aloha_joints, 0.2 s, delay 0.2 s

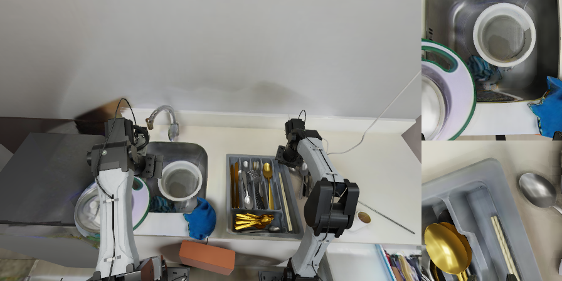R joints -1 113 99 -64 6 18, 427 -256 122, 21 -11 -97, -35 -94 3, 23. L joints 13 78 98 -85 6 12, 274 277 293, 43 -1 -90, 0 -100 1, 92. Camera -69 72 877, 63 0 -78, 3 -100 3
[0.232, 1.358, 1.708, -1.486, 0.110, 0.211, 1.00, -0.023, 1.977, 1.735, -1.113, 0.106, 0.322, 0.25]

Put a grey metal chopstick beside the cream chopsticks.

[0.232, 1.358, 1.708, -1.486, 0.110, 0.211, 1.00, -0.182, 2.054, 1.848, -1.128, 0.184, 0.421, 0.24]
